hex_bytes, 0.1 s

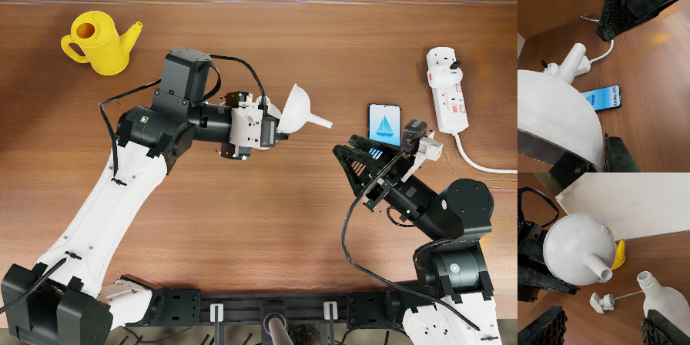R 149 633 238, -71 7 70, 61 56 56, 43. L 38 644 272, 91 40 6, -10 37 -93, 6. Camera 929, 0 95 30, 100 0 0

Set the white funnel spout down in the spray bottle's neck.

80584E8057F578C68B7FE7A27868147CD6838AEFFF
